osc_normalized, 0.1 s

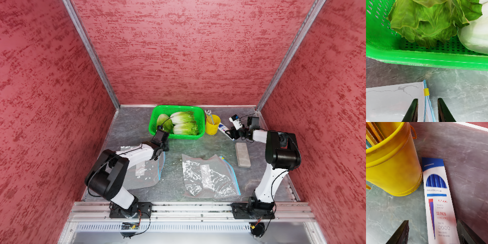R 473 -273 58, 60 48 -64, 58 -81 -7, 58. L 356 177 72, 62 -1 -78, 1 -100 1, 26. Camera -120 49 882, 63 0 -78, 0 -100 1

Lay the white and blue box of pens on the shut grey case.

[-0.013, 0.004, -0.001, 0.004, 0.002, 0.000, -0.23, 0.000, 0.000, 0.000, 0.004, -0.002, 0.002, 0.46]
